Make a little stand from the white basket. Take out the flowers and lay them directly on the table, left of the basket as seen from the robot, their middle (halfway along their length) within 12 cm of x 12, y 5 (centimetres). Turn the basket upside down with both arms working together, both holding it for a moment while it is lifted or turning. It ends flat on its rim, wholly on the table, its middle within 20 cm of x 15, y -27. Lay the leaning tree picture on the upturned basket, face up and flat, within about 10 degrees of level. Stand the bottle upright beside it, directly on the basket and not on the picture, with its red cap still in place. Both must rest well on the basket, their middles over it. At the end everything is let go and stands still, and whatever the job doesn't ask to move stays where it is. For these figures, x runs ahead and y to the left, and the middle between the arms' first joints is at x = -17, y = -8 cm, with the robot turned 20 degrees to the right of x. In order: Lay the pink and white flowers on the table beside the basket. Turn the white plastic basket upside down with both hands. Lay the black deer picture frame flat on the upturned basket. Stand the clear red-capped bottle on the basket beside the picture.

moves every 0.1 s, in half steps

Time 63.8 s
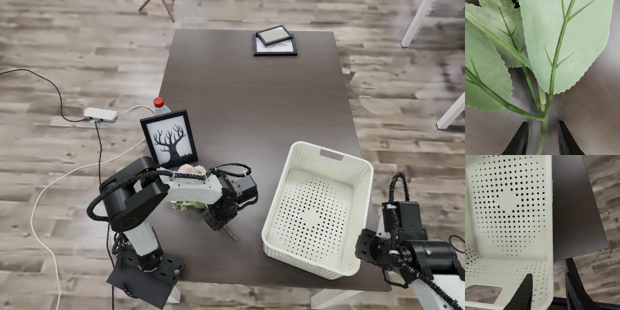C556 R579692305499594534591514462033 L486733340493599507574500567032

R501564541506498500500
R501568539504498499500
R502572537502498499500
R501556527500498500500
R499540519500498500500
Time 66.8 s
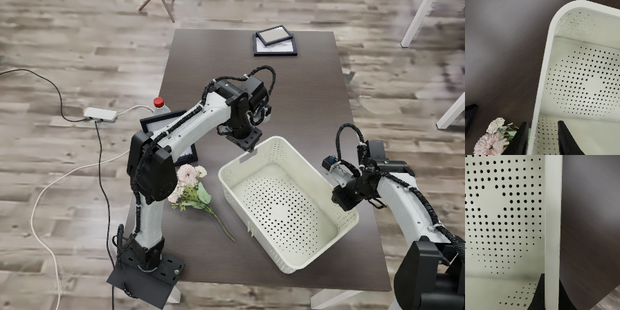C556 R573707346474595519580510559005 L509690382522597508570490429032

R477492486494488508496 L559496531507532481500
R478492488494488508528 L547492520505520482500
R478492488494490508528 L545494518505512482500
R480492487494492508520 L542498517504510484500
R485492492495498506500 L540500518502508485500
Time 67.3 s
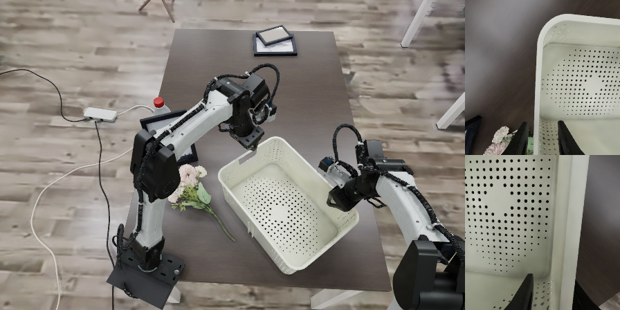C556 R570706345472595516577513563032 L512689383525596507563489423032

R492496494 L537500519502506487500
L529500515503504489500
R505492488496504501500 L517498510502502493500
R509482481494504500500 L508496506
R529444469493516498500 L503496503
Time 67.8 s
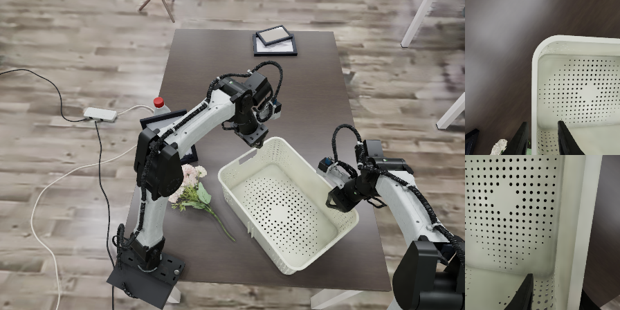C556 R570705343470595513576515563032 L516689385531595507560486421032

R545410462493528496500
R551386452499568488500
R552372441502602479500
R536386421504630476500 L498502499
R523414412504648478500
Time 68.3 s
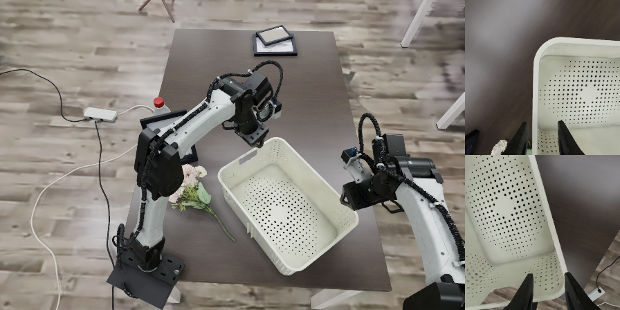C556 R574685335482596523596512525032 L516689385531595507560486421032

R513460407502658487500
R517492406502664491500
R521516415507664496500
R520524424514662498500
R520526440517628495500
